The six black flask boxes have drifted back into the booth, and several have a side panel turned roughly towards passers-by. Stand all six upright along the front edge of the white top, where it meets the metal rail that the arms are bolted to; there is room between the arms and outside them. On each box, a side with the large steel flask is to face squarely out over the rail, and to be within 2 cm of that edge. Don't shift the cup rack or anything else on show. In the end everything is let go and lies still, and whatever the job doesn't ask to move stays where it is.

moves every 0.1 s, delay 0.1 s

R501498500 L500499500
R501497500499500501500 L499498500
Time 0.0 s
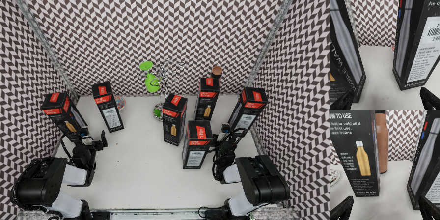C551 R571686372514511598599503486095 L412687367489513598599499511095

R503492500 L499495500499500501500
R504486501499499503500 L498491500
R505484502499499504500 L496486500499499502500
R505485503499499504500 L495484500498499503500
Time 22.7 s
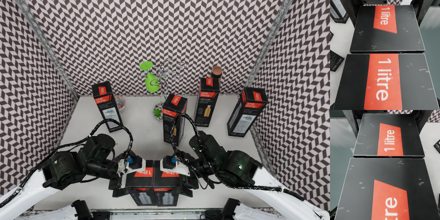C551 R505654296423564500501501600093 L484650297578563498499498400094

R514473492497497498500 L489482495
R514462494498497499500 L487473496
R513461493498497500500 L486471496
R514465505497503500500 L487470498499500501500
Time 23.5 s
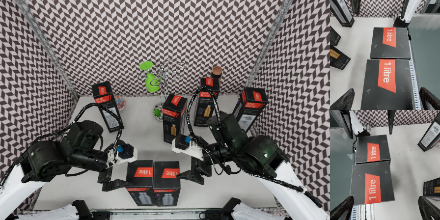C551 R514635304424564511516502599093 L480634299579562500502498400094

R510490529495514502500 L508489524495488499500
R511489531495516503500 L511490530495486499500
R509490527496513503500 L509489528497486499500
R509491529496514503500 L511489532498485498500
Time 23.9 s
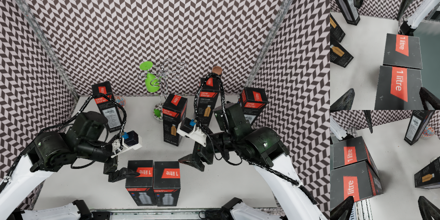C551 R518633315427565522533505594093 L483632306578562503511491401094

R511491533496515503500 L511490535498484498500
R510491530497514503500 L510491532499485498500
R511491533497515503500 L511491536499484497500
R512491536497517503500 L512490538499482497500
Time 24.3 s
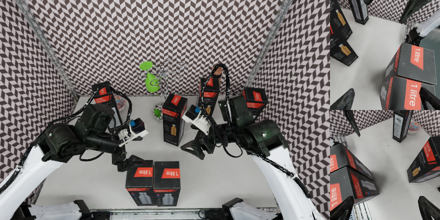C551 R521633324430565530547510588093 L487631313577563509523486404094

R512490535498516503500 L510489535500484496500
R514491539499517503500 L511489538500483496500
R516491541499518504500 L511490540499482496500
R515491539499517503500 L510488537500483496500
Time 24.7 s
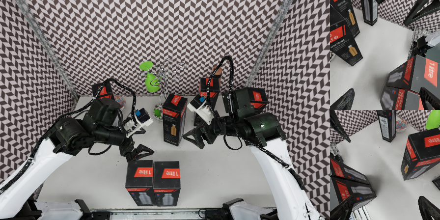C551 R525632334435566538561515578093 L491630322577562517534482408094

R516491541499518504500 L511489539499482496500
R517490543499519504500 L511490540499481495500
R517491540500517504500 L509489538500482495500
R518491542500518504500 L509491539500482495500
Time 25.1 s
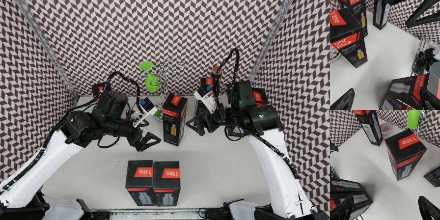C551 R530631345441566547573519566093 L495630331575561524546477414094

R519491544500519504500 L510490541500481495500
R518491541501518504500 L509489539501482495500
R520491544501518504500 L509490540500482495500
R522492545501519505500 L509491541500481494500
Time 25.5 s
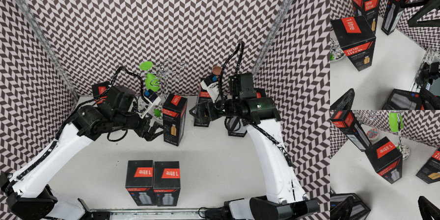C551 R535631356447566554582524551093 L499630341573560533557473422094

R521491543502518504500 L508490538501482494500
R522493544502519505500 L508491539501482494500
R522492545502520505500 L508491540501481494500
R522491543502519505500 L508490539501482494500
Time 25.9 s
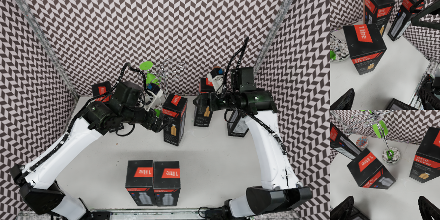C551 R541631368455565561589528536093 L502630349570559540565469431094

R523493545502519505500 L508492540501481493500
R525495546502520506500 L508493540501481493500
R524495544503519505500 L507492538502482493500
R524497545503519505500 L508492538502482493500
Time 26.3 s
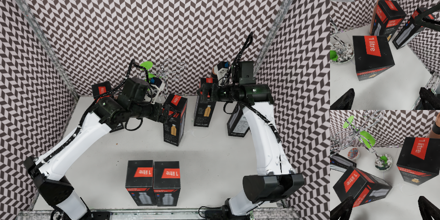C551 R547632379463565567593533519093 L506630358567557548573464441094

R523497545504519505500 L507493537502482493500
R523496543504518505500 L507493535503483494500
R521497539504516505500 L505494530503485495500
R519497534504514504500 L504494526503487495500
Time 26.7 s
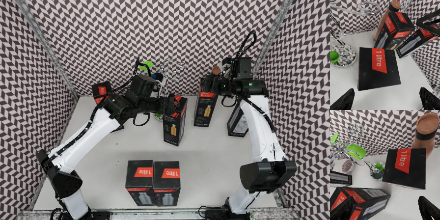C551 R552634390471564571593537504093 L509631367563554556578460452094

R516496529505512504500 L502492522503489495500
R514495526505510503500 L502491520504490496500
R512495523505509502500 L501492517504491497500
R511495521504508501500 L501493516504492497500
